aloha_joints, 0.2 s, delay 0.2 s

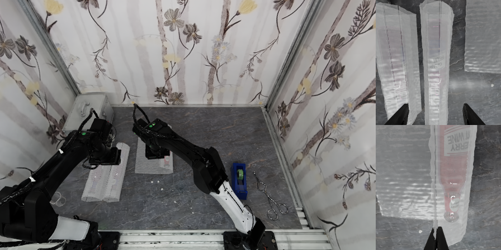R joints 50 139 135 -79 7 45, 332 65 93, 15 0 -99, 8 -100 1, 3. L joints -8 81 66 -62 -1 -10, 284 268 134, 21 0 -98, 1 -100 0, 68. Camera -125 -56 883, 63 -1 -77, 0 -100 1
[-0.145, 1.421, 1.144, -1.078, -0.011, -0.180, 0.72, 0.865, 2.431, 2.358, -1.387, 0.120, 0.787, 0.03]

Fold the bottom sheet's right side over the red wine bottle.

[-0.145, 1.421, 1.144, -1.078, -0.011, -0.180, 0.71, 0.871, 2.444, 2.313, -1.296, 0.151, 0.818, 0.00]
